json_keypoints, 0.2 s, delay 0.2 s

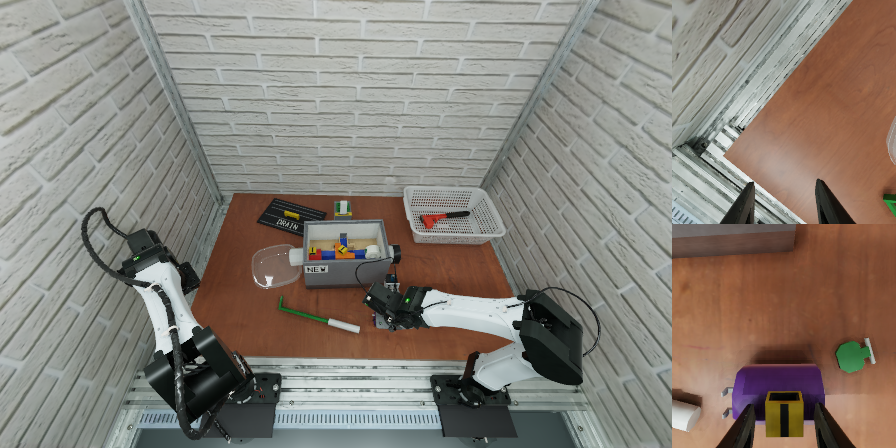R 184 -101 59, 35 0 -93, -1 -100 0, 42. L 200 476 190, 26 23 -94, 65 -76 0, 42. Camera -140 71 865, 65 -1 -76, 0 -100 2
{"right": {"points": [141.0, -100.5, 171.6, 183.7, -69.7, 59.4, 183.4, -132.2, 59.5]}, "left": {"points": [169.0, 448.6, 302.6, 220.4, 452.1, 189.8, 180.0, 499.6, 190.1]}}

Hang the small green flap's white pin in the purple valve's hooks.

{"right": {"points": [135.5, -103.4, 230.9, 178.4, -71.6, 118.9, 177.8, -134.5, 118.5]}, "left": {"points": [218.5, 421.2, 306.0, 263.5, 409.3, 191.1, 234.8, 464.7, 191.1]}}
